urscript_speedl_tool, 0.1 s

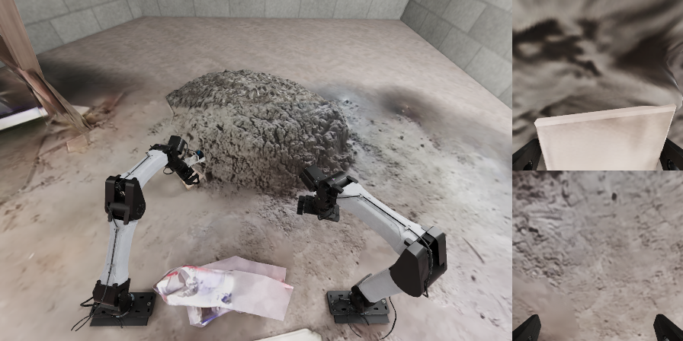R 228 719 362, 5 99 15, 97 -2 -22, 94. L -300 838 622, 25 94 22, 65 0 -76, 93. Camera 872, 1 79 62, 100 -1 0

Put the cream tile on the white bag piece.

speedl(in_tool([0.000, 0.000, 0.000, 0.00, 0.00, 0.00]), a=5) # right
rq_move(1) # right
speedl(in_tool([0.000, -0.005, 0.000, 0.00, 0.00, 0.00]), a=5) # left
rq_move(11) # left
